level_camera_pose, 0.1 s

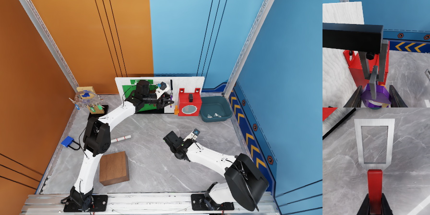R 130 800 395, 28 76 59, 75 22 -63, 16. L 50 655 604, 96 24 17, 17 1 -99, 41. Camera 888, -1 77 64, 100 1 0
R532700349528576559575522437016 L513664401596524517517501401041

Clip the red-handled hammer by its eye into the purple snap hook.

R525695356522564574588521457000 L513664401596524516517501401030
